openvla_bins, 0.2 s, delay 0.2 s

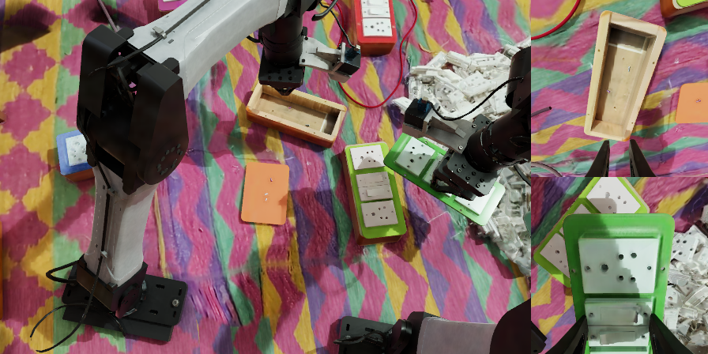R 282 -8 613, -12 28 95, 60 -75 29, 56. L 34 -159 678, 8 33 94, -14 94 -32, 20. Camera 704, 0 -33 -94

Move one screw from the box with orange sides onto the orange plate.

128 128 128 128 128 129 133 129 128 129 128 128 130 53
